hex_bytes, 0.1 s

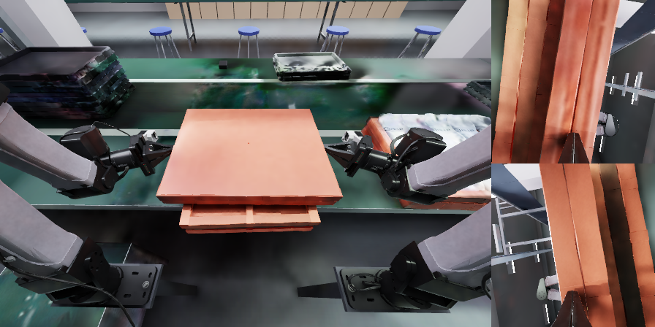R 225 349 325, -90 2 44, -5 99 -15, 0. L -213 357 331, 93 6 37, -1 -99 16, 0. Camera 463, 0 79 61, 100 1 0

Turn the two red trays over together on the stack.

80C7FA7EB801817801FFF8118057EC8008177FBFFF
